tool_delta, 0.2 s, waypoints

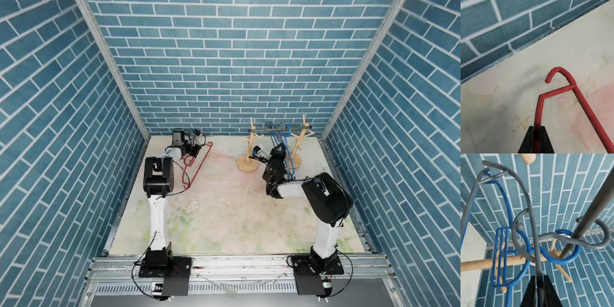R 257 659 593, 42 -12 90, 0 -99 -13, 6. L -169 838 736, 49 59 64, 80 0 -60, 7. Camera 892, 1 77 64, 100 -2 0

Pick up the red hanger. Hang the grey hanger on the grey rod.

R506492501500503502494 L501500500501500500493
